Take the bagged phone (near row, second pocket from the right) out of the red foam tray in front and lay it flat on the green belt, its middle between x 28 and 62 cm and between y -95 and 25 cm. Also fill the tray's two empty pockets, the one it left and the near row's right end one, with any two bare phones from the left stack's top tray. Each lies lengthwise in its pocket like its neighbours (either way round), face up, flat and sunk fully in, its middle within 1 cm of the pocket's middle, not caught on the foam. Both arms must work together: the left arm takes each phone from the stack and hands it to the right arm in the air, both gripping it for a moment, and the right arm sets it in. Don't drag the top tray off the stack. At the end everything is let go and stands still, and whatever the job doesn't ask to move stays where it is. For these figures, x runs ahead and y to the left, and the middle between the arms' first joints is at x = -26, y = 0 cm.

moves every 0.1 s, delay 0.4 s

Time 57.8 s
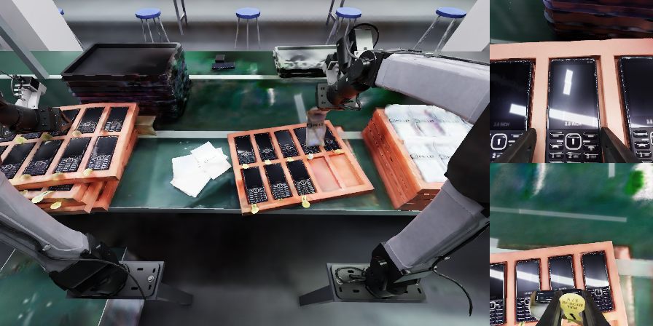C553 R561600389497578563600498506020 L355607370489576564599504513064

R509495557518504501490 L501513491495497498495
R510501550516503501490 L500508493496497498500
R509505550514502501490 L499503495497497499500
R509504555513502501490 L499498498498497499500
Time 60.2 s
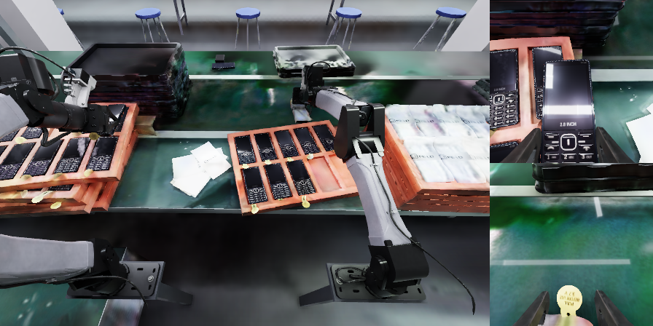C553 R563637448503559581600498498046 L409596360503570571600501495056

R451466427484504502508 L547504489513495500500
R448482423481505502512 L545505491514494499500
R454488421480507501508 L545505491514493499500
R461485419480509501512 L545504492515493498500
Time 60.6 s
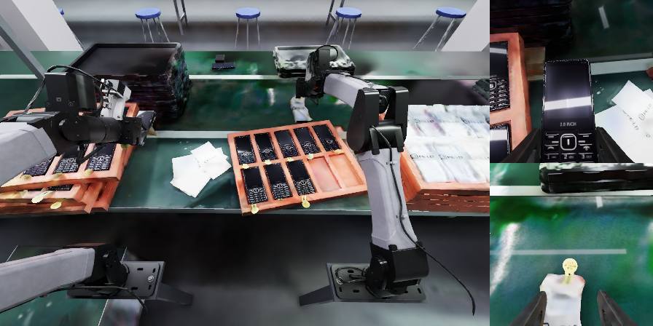C553 R559618436503565576600499497055 L431601354508567574599502487056

R466479419481510501508 L545504493515492497500
R467476418482510501511 L544508494514492497500
R467477417482510500508 L544510494514492497500
R467480415481510499511 L544509494514492496500
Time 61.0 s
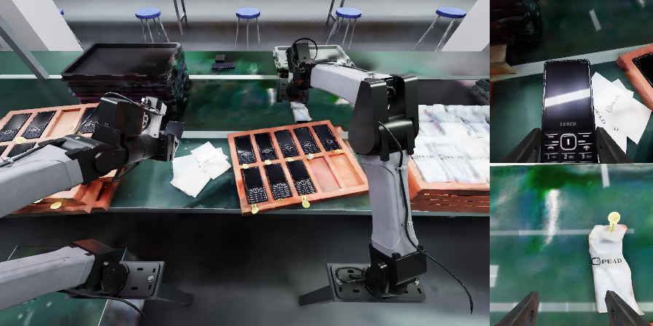C553 R538617414501578563600501497070 L452607349513563577598505480056

R468481414480510499507 L544507494515492495500
R469478416480510499508 L545505494515492494500
R470475417481511499505 L546503495515493493500
R473480420481510499500 L543497497515493492500
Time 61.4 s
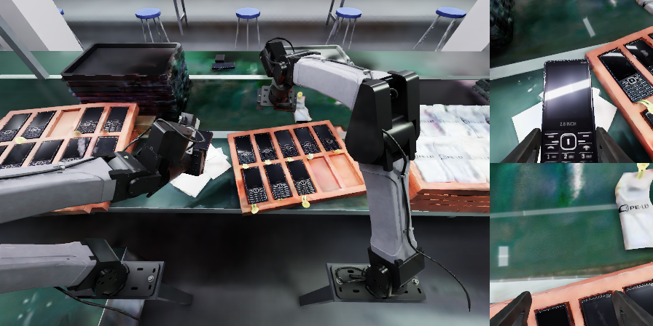C553 R522614393502587549600502492084 L472614344516558580596508475056

R476491421480510498500 L541489500515493491500
R486501433480508497500 L531483503514492490500
R494506446482507495500 L521483504512492491500
R505511464485506495500 L508483505510492493500
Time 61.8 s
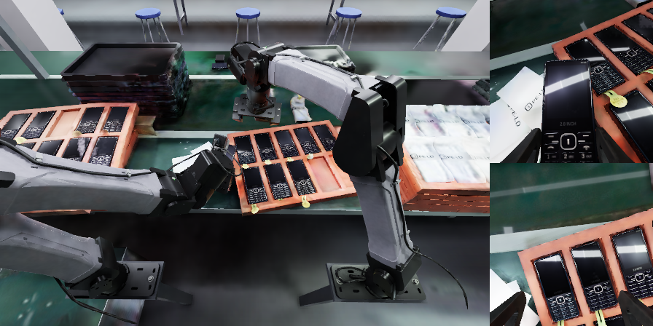C553 R505608372501593538599504486091 L488624339517555582595513471056

R511511476489505495500 L500484504508493494500
R515516484491503495500 L497485504507493495500
R516522487492502495500 L496486503506493495500
R514522491493501496500 L496487503506494496500
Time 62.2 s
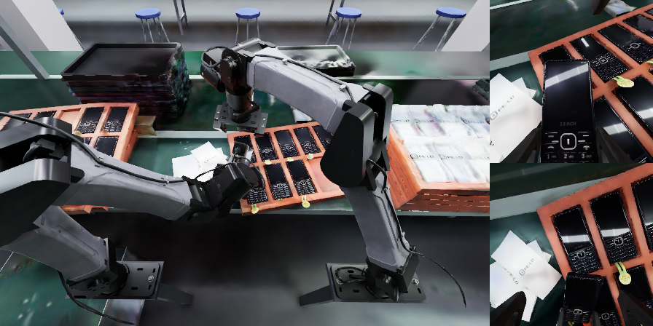C553 R497608358502596527598504482091 L498625339519548585595511472056

R509516495496501499500 L496487502505494496500
R506506498 L496489502505495497500
R508503498 L496491502503496498500
R508497497 L497493502502497498500
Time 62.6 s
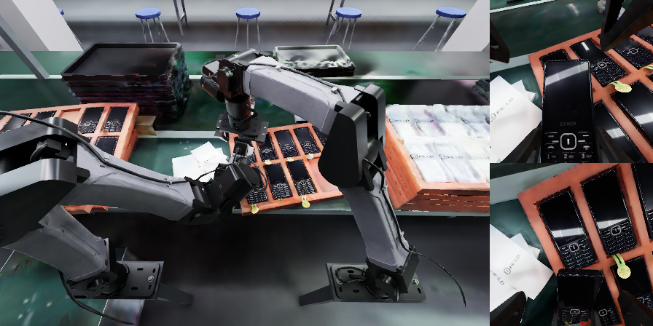C553 R500615355507598521598497480091 L498624339519546587596510474056

R509495496 L498495501
R509493494 L499496500
R509492494 L500497500
R509492493 L501497500
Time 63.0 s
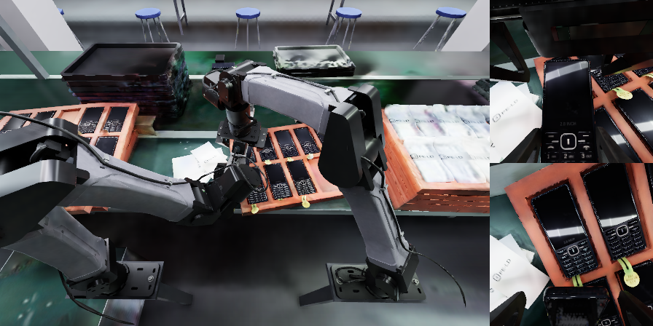C553 R499619356506598521598498479091 L498622340516543589597508478056

R510492493 L501497500
R509492494 L501497500
R508491494 L501498500
R506490494
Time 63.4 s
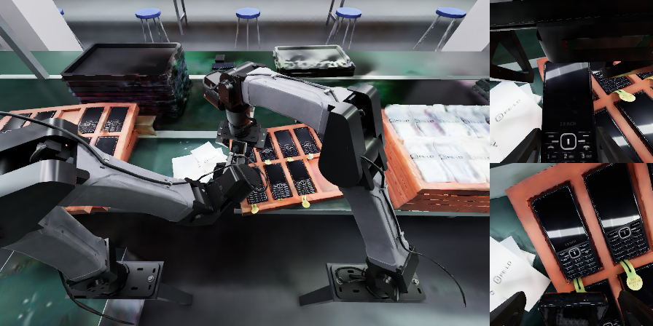C553 R499620356506598521598499479091 L497622340515543589597508479056

R505492494
R503497495
R502501497
R501502498
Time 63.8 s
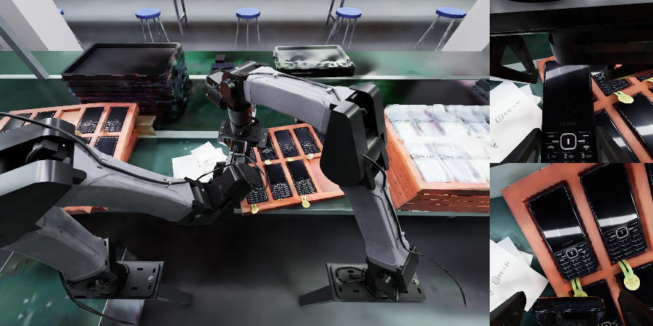C553 R500618356505598520598499478091 L498621340516542589598507479056

R500502500
R499502501
R499502501
R499502501
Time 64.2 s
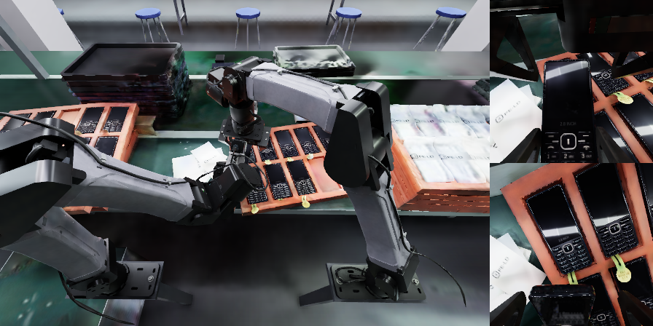C553 R501617355506598519598498479091 L498621340516542589598507479056

R499502501
R499502501
R499502501
R499502501
R499502501
R499502501
R499501501
R499501501
R496502501
R493503501
R492503501
R492505501
R495507500
R496508498
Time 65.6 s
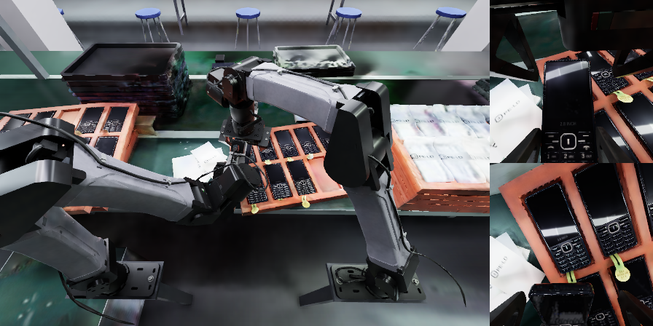C553 R501617355506598519598498479091 L498621340516543589597507479056

R497507498
R497506498
R497506498
R497506498
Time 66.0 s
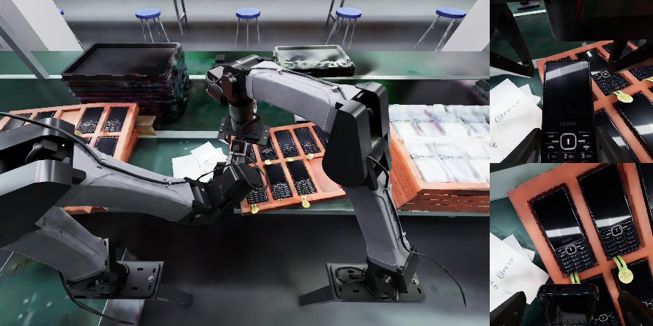C553 R500616356505598520598499479091 L498621340516543589597507479056

R497505498
R498504498
hold
hold
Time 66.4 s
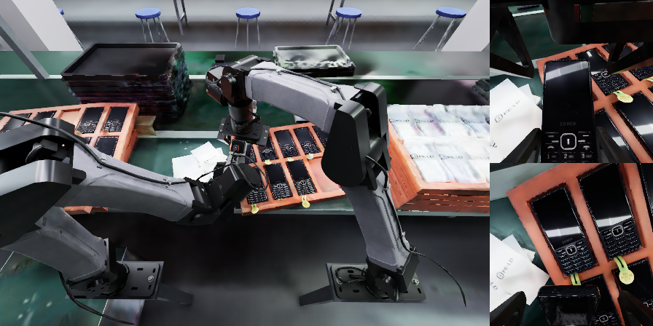C553 R500617356505598520598499479091 L498621340516543589597507479056

hold
hold
R501498500501500500495
R501498500501500500495
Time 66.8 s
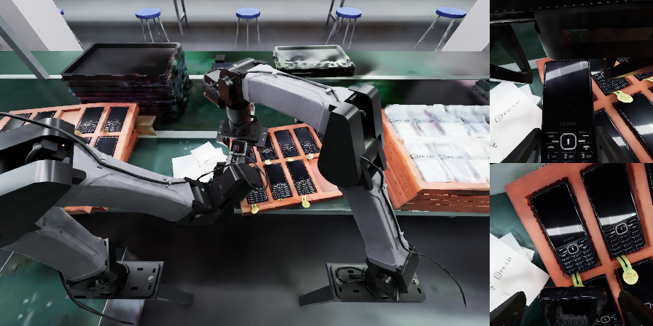C553 R499618355506598519598498479091 L498621340516543589597507479056

R501498500500500500489
R501498500500500500491
R500498500500500500483
R500498500501500500487
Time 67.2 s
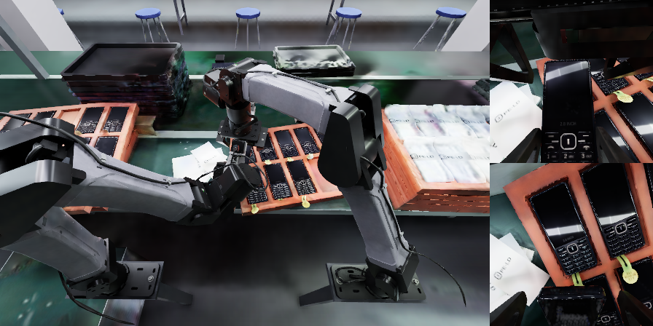C553 R499618355506598519598498479087 L498621340516543589597507479056

R500499500501500500477
R501500500500500500482
R500500500500500500491
R500500500500500500494
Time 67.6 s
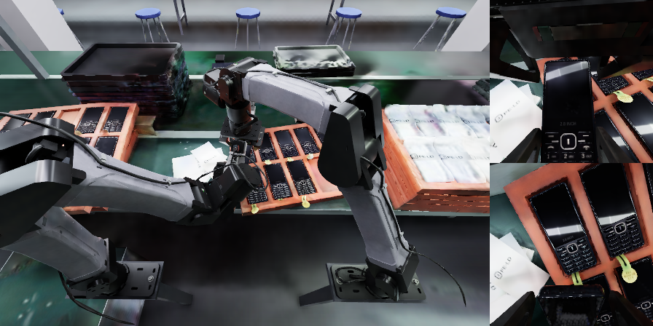C553 R499617355506598519598498478067 L498621340516543589597507479056

R501500500500500500494
R500500500500500500494
R501500500500500500504
hold
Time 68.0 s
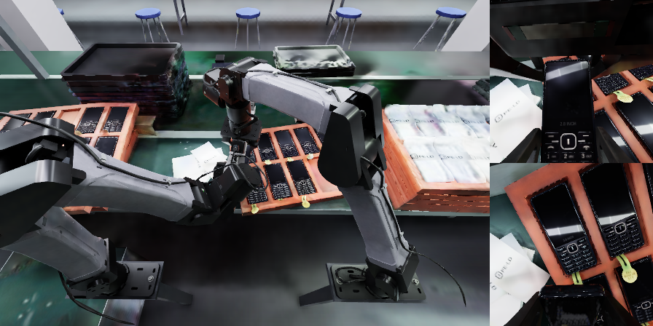C553 R499617355506598519598498478055 L498621340516543589597507479056

L500500500501500500515
L500500500501500500515
L499498497500500500523
L498497494500500500514
R504500500500499500500 L495491484500500500509
R507500500 L490488475
R513498502500496501500 L471484475499498502500
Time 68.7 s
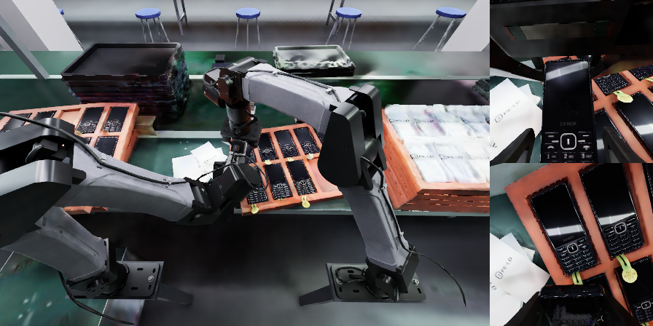C553 R499617355506598519598498478055 L498621340516543589597507479076

R516492505501495503500 L450486481497495504500
R522485508501492506500 L425492495494493506500
R527479511502491508500 L412497507492492508500
R531480511501490509500 L406502514489493509500
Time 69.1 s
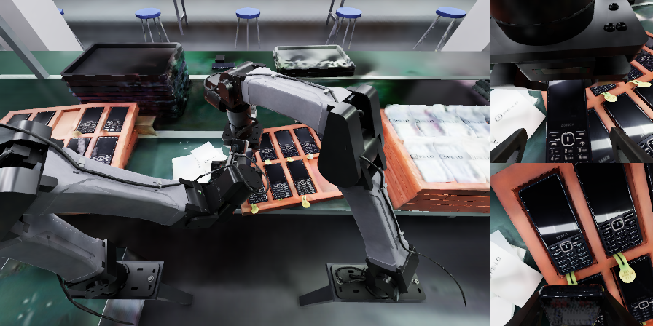C553 R502622353511598515598493479055 L499613334522540589597503475084

R529482510501488509500 L411505512487497510500
R527485509501487509500 L418508509485500511500
R527486508501486509500 L422511507483503511500
R527486508501486509500 L427513506482505510495
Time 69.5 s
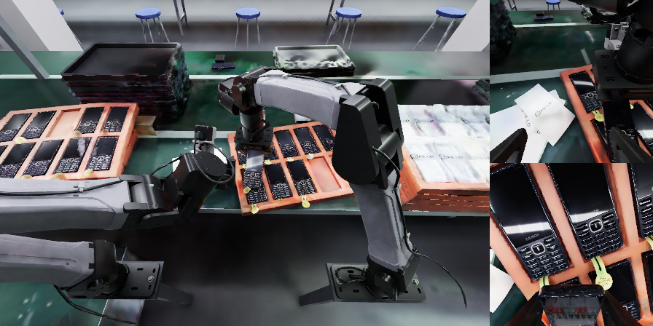C553 R513623353510599511598492484055 L475601337513539591599497487084

R528486509501486509500 L433508506482507508495
R528487509501486508500 L439499509484509504495
R528488508501486508500 L443495511486510501500
R528489507500486508500 L444499514486511499500
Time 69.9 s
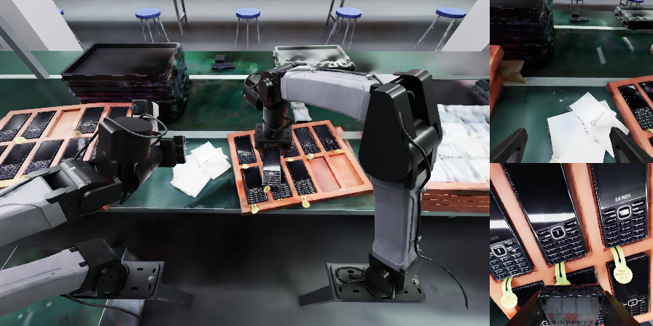C553 R525623353507600506600494493055 L443596344499547588600500501083

R529490506500485508500 L445504516486511498500
R530491506501485508500 L444509519486511497500
R530492505501485508500 L443510520488509496500
R529493505501486508500 L441506520490508496500
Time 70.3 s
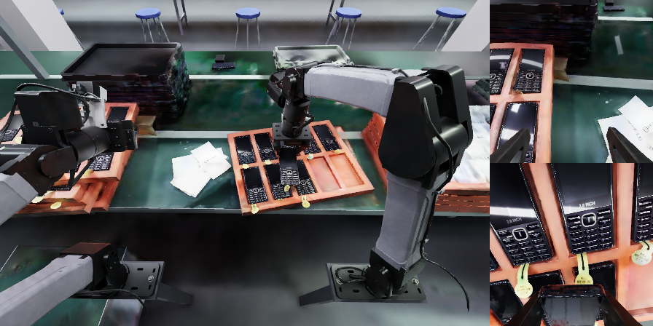C553 R537623354504600501600496502055 L414589348491555583600504509078

R528494506501486508500 L438506521491506496500
R524495505502487507500 L436508522491505495500
R521495505502487507500 L435511521490503495500
R514494504502489506500 L434514519490502494494
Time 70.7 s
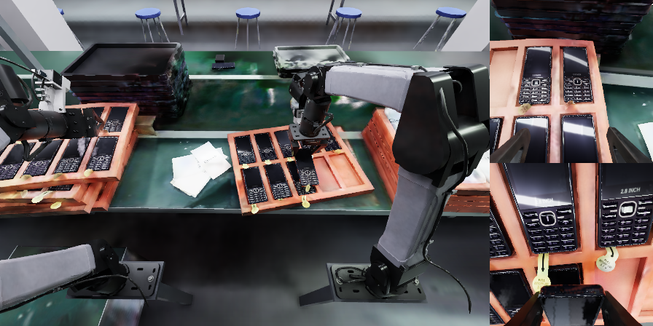C553 R549625354501600496599500511055 L389590355490566575599504511078

R510493505503491506500 L434517517489501493494
R504493504503493505500 L440527510491502493500
R500493503503495505500 L448536504492503492500
R498492503503496505500 L466540498493504491500
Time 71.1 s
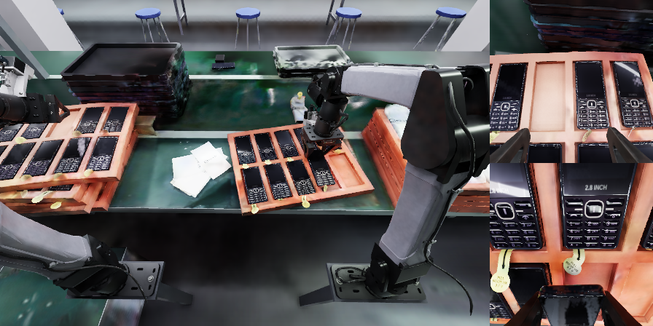C553 R558627354498600493598503519055 L362588364486570570599506514076

R497492503503497504500 L478537498495505491500
R497492503503498504500 L494528499497505492500
R498492503503499504500 L503520500499505492500
R498492503503499504500 L506517501499505493500
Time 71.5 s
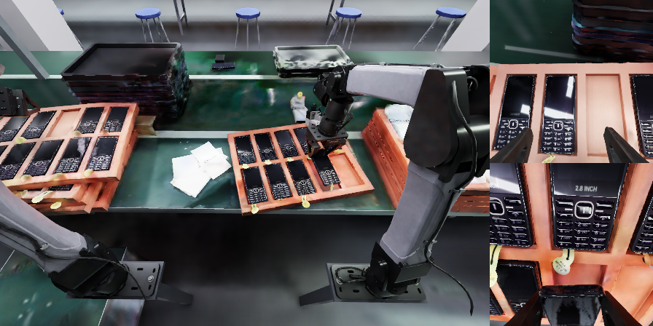C553 R560627355498600493597504523055 L340592367484574565598507517073

R499493503503500503500 L506516501499504493500
R499494503503500502500 L506517501499504493500
R498497502 L506518500499503492500
L505517500499502493500
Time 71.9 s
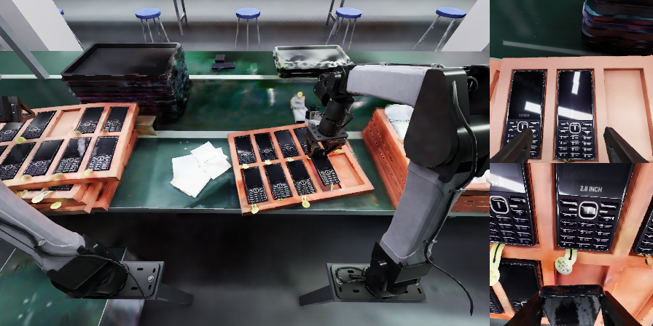C553 R559626355496600493597506525055 L337595367486576564599506515073

L503512499499501495500
L502506499
L502502499
hold
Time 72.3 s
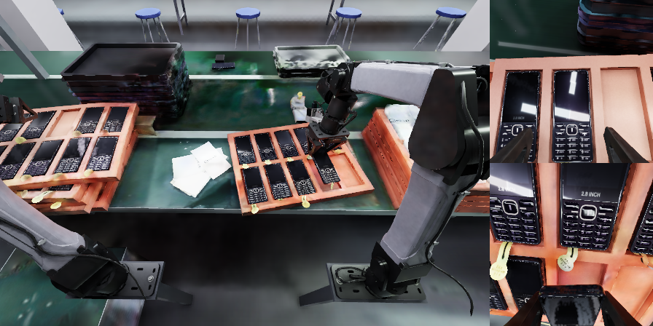C553 R559625355494600495597507525055 L338598367490576564599502513073

hold
hold
hold
hold
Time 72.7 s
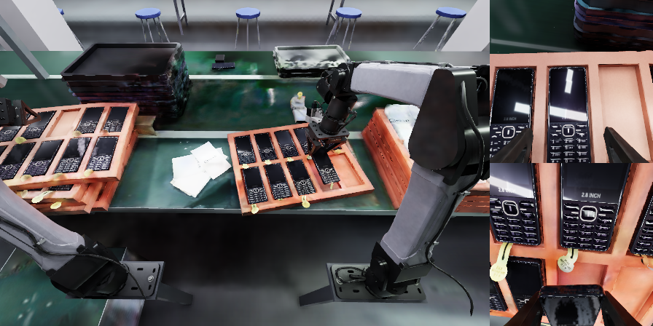C553 R559625355494600496597507525055 L338598367492576564599500512073

hold
hold
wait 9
R502510499 L499511499
R502519498499499500500 L500523499
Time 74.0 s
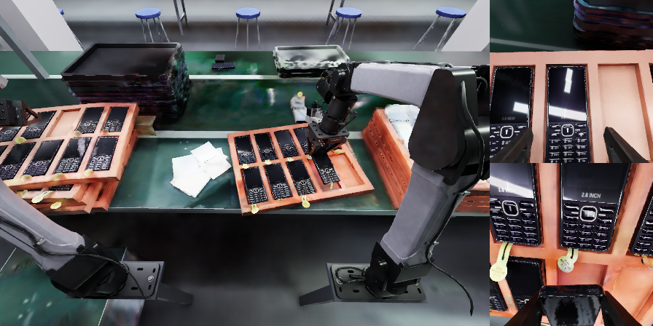C553 R559625355494600496597507525055 L339599367493577564599500512073

R502521497 L499526499499500501500
R501518500 L495517502501500504500
R503512501 L494511501500500504500
R506508500 L497514497497499502500
R510505497 L499514495495499500500
R514503493501499499500 L500514494495499499500
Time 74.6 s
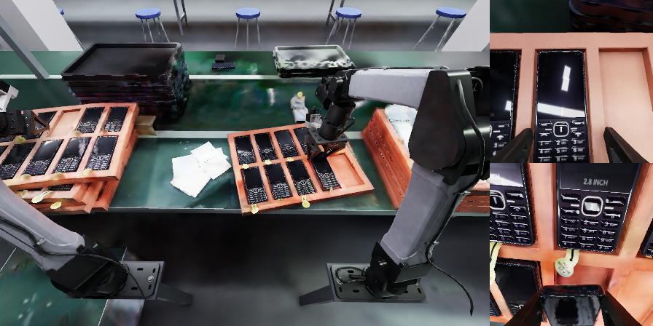C553 R559630353494600494597507525055 L339606366494578563599498512073

R516502490500499497500 L496514493495497501500
R517503487499499496500 L491514492494496503500
R517506487498499493500 L485514491494494505495
R517508487497499491500 L481513491494492507495
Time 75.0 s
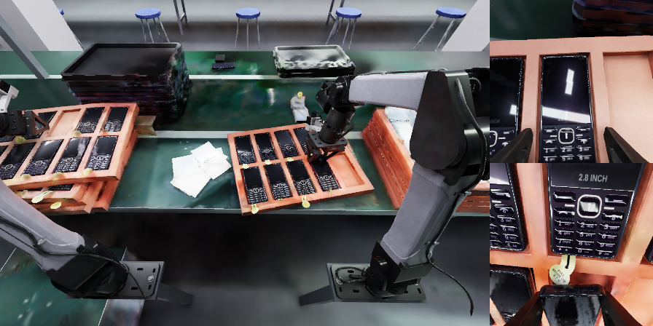C553 R560631353492600496597508524055 L339607367493577564599500511073

R516511487495499490500 L477514490494491508494
R515514488495499488500 L476515488493490509500
R513515489495499488500 L479516487492490508500
R512517490494500489500 L482515488493492506500
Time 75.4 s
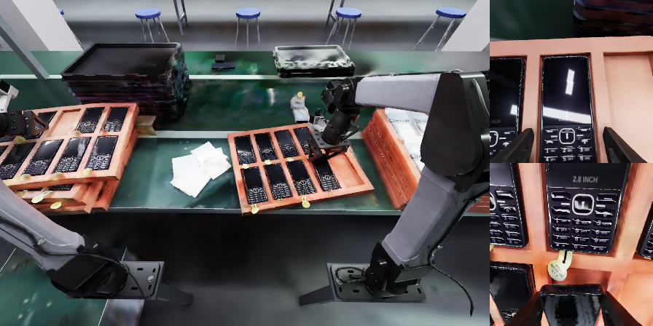C553 R561631353491600501597508523055 L338607367492576564599501511068

R510516491494500490500 L486515489493493504500
R508517492494500491500 L488515489493494503500
R506517492493499493500 L492516490493495501495
R504516493493499494500 L495516491493497500495
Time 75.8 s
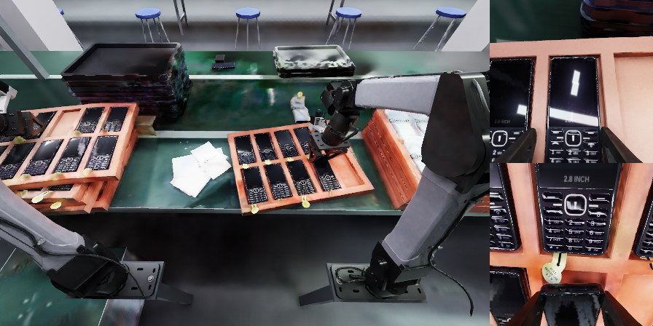C553 R562632353494600502598505521055 L336607367488576564599504513065

R503515494493499495508 L498516491494498499492
R503513494493500495500 L500515491494498498494
R502511495493500495514 L500514492494498497492
R501508495494500495509 L500512494495498497494
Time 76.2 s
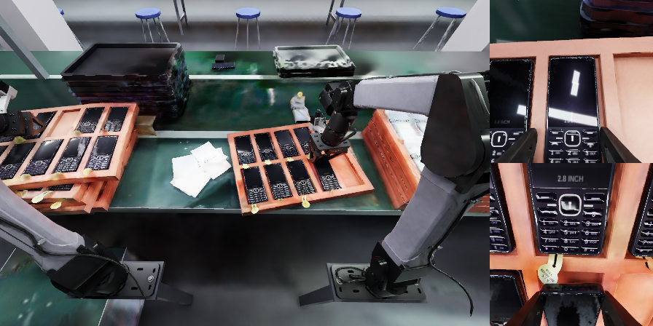C553 R562632354497600503598503521055 L336607367488576564599504513062

R501502495494500496507 L499506496496498498500
R502496497495499496500 L498501499497497498500
R503496498496499496500 L498496501498497499500
R503500497496499496500 L498491503499497499506
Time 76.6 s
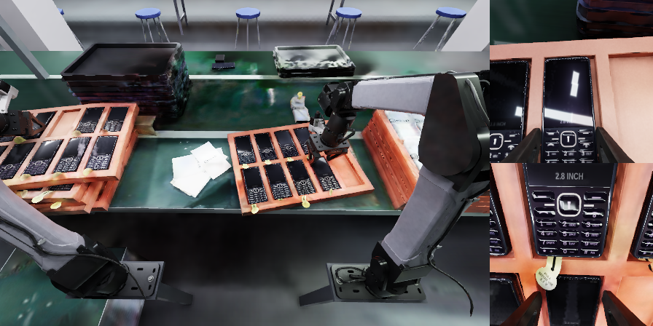C553 R562633353498600501598502520067 L337607367490576565599504511056

R503502496495500496500 L499484504
R503502497496500496500 L499477505
R502502497496499496500 L503465506
R503503498496499496500 L508455507
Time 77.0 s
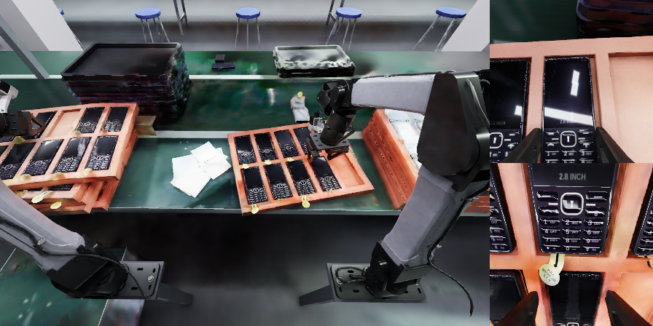C553 R562632353498600500598502520067 L337607367490576564599503512056

R502504498497499497500 L530460503503501501500
R502505498497500498500 L551470498504502501500
R500497498 L575479492506504500500
R498489499 L581472494511505504500
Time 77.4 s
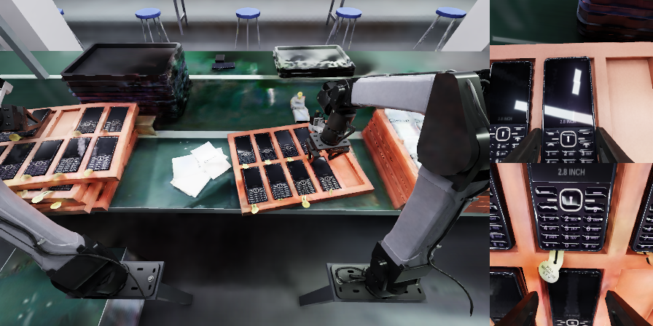C553 R562631353499600499598501521067 L337600366490577563599502514056

R494479501500502500500 L577465497516504507500
R491474500 L572465500518504508500
R482472499501504500500 L570468501518503508500
R474473497502506500500 L570472501517503507500
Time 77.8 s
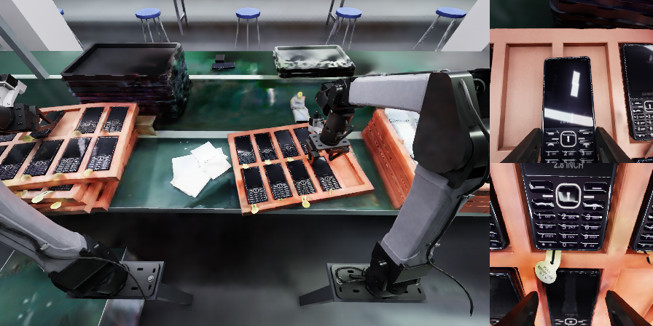C553 R562631353501600497598499521067 L359601361498580560599495509056

R466475496503508500509 L570474500517502506500
R462477496504510500509 L570474500518501505500
R461478498505512501509 L569477499518500504500
R461479499506513501505 L568480499518499503500
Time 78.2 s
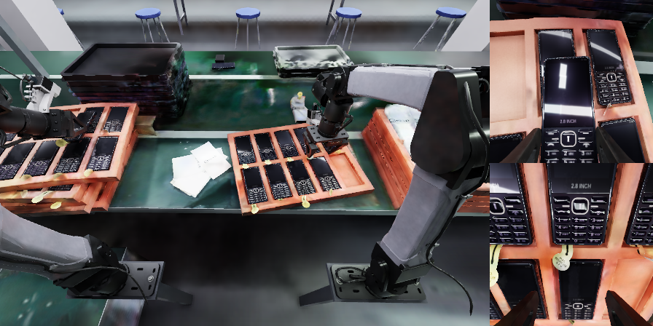C553 R557624354502600498598499519067 L387599356502575566600497501056

R461481499505514500507 L567485500518498502500
R461483500505514500505 L565489500519497502500
R461486500505514500507 L564492501520495501500
R462488500504514499505 L562493502521494499500
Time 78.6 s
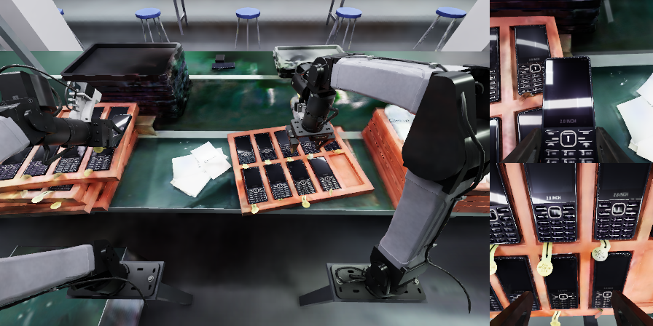C553 R543617353502600503599498513079 L415601351507571570600500490056

R462489500504514499505 L561491505522493497500
R461490501505514499500 L562490507523492495500
R462493500505514499500 L565491508522491493500
R462495500505514499500 L567493507522492492500
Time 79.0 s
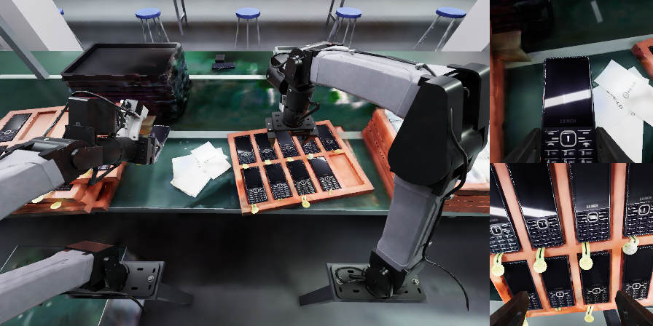C553 R528611353502600509600498503088 L442609345512569572598505479056

R464498501505513499500 L569492506522492490500
R468501501504513499500 L571491505522492488500
R474502501504511498500 L570489505521493487500
R479502502503510498500 L571483507520493485500
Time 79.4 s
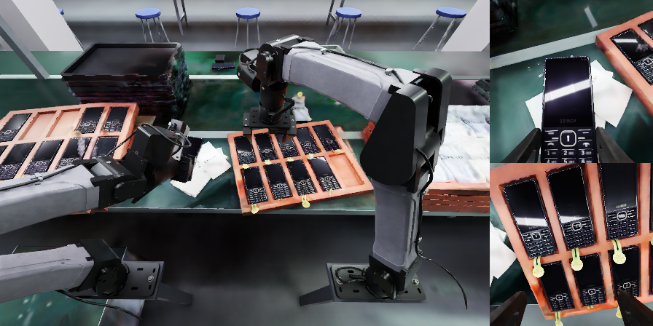C553 R513608353503599514600498494090 L465618340513564576596512473056

R487501502503508498500 L562472511520493483500
R492501502502507498500 L552469512518493482500
R499505502501505498500 L531468512515493484500
R502509504501504499500 L524469511511494484500
